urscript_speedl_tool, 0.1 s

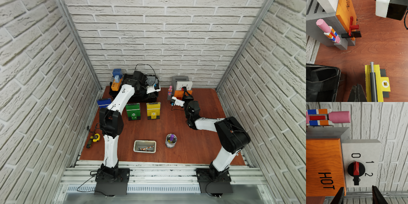R 237 663 599, -1 -1 100, 1 -100 -1, 38. L 8 664 584, 69 69 23, 8 25 -97, 0. Camera 885, 1 78 62, 100 -1 0

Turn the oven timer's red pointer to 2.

speedl(in_tool([0.000, 0.004, 0.011, 0.00, 0.00, 0.00]), a=5) # right
rq_move(150) # right
speedl(in_tool([0.000, 0.000, 0.000, 0.00, 0.00, 0.00]), a=5) # left
rq_move(255) # left
